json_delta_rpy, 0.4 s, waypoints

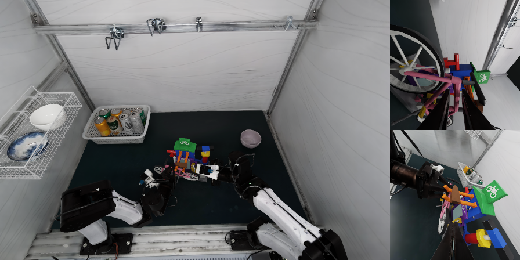R 227 -81 198, 39 85 -34, 86 -22 45, 0. L 259 38 157, 97 -25 1, -2 -7 100, 20. Camera -138 -58 879, 65 -1 -76, -2 -100 -1

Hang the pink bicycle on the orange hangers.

{"right": {"position": {"x": -16.5, "y": -10.9, "z": -5.7}, "rotation": {"roll": -1.3, "pitch": 2.5, "yaw": 2.1}, "grip": 0.45}, "left": {"position": {"x": -9.2, "y": 7.5, "z": 0.5}, "rotation": {"roll": 0.1, "pitch": -0.1, "yaw": 1.2}, "grip": 0.21}}
